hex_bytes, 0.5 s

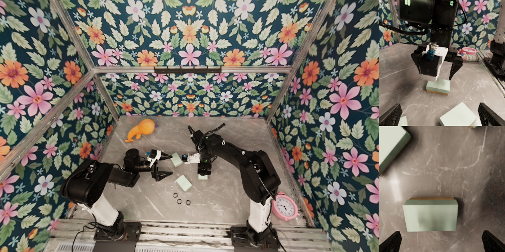R 51 779 404, -9 99 7, 6 -6 100, 92. L -117 710 376, 99 8 9, 9 -7 -99, 92. Camera 853, -2 74 67, 100 3 0

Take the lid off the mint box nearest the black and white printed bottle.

7F87FB7FE8007F87FD0007FC8028037F67F27F3000
